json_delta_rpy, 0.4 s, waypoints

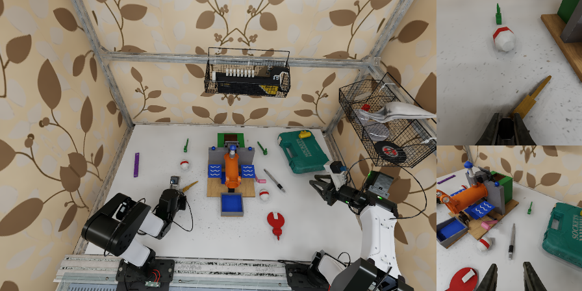R 272 -302 215, 70 59 -41, 65 -76 0, 30. L 308 229 26, 86 -7 -51, -8 -100 -1, 18. Camera -128 51 879, 64 1 -77, 3 -100 1

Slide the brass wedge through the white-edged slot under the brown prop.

{"right": {"position": {"x": -0.1, "y": 0.0, "z": -0.1}, "rotation": {"roll": 0.0, "pitch": 0.1, "yaw": 0.0}}, "left": {"position": {"x": -16.8, "y": -11.7, "z": 58.2}, "rotation": {"roll": -2.8, "pitch": -1.3, "yaw": -9.4}, "grip": 0.00}}
